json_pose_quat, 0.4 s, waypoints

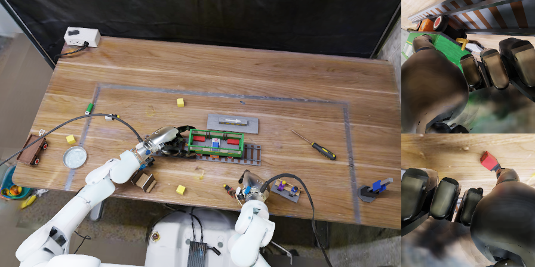R 354 -93 69, 23 49 -84, -78 61 14, 36, tips 34 -135 244, 36 -181 245, 32 -137 144, 51 -142 133, 63 -144 118. L 504 73 60, -1 -83 -56, 100 -1 0, 63, tips -48 130 237, -50 207 237, -17 148 143, 1 156 132, 19 161 122. Camera 32 1 1135, 43 4 -90, 9 -100 0
{"right": {"position": [0.354, -0.093, 0.069], "rotation": [0.218, -0.400, 0.872, 0.181], "gripper": 0.036, "thumb": [0.034, -0.135, 0.244], "index": [0.036, -0.181, 0.245], "middle": [0.032, -0.137, 0.144], "ring": [0.051, -0.142, 0.133], "little": [0.063, -0.144, 0.118]}, "left": {"position": [0.504, 0.073, 0.060], "rotation": [0.332, 0.629, 0.619, -0.333], "gripper": 0.063, "thumb": [-0.048, 0.130, 0.237], "index": [-0.050, 0.207, 0.237], "middle": [-0.017, 0.148, 0.143], "ring": [0.001, 0.156, 0.132], "little": [0.019, 0.161, 0.122]}}

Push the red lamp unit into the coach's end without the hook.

{"right": {"position": [0.353, -0.084, 0.018], "rotation": [0.221, -0.388, 0.877, 0.177], "gripper": 0.038}, "left": {"position": [0.504, 0.072, 0.061], "gripper": 0.055}}
